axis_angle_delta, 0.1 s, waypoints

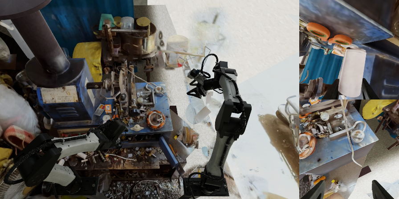R 469 -264 164, 26 71 -65, 94 -35 -1, 67. L 295 194 73, 77 30 -56, -51 82 -26, 32. Camera -142 -29 933, 57 -1 -82, 0 -100 2

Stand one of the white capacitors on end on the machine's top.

right position: 0.0 0.0 -0.1; rotation: -0.93 0.14 -0.35 0.3
left position: -0.2 -0.1 -0.8; rotation: 0.80 0.60 0.00 1.3; gripper: 2.2
